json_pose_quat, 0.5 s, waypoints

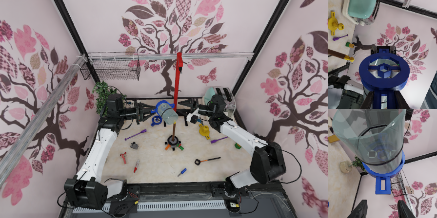R 338 -32 357, 21 98 2, 31 -9 95, 39. L 300 111 380, 29 -94 -17, 29 -9 95, 24. Camera -127 63 894, 65 -1 -76, -3 -100 -1
{"right": {"position": [0.338, -0.032, 0.357], "rotation": [0.042, -0.184, -0.675, -0.713], "gripper": 0.039}, "left": {"position": [0.300, 0.111, 0.380], "rotation": [0.644, 0.737, 0.207, 0.014], "gripper": 0.024}}

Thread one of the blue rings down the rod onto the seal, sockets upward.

{"right": {"position": [0.345, 0.010, 0.359], "rotation": [0.034, -0.186, -0.676, -0.712], "gripper": 0.040}, "left": {"position": [0.301, 0.111, 0.380], "rotation": [0.643, 0.737, 0.208, 0.015], "gripper": 0.000}}
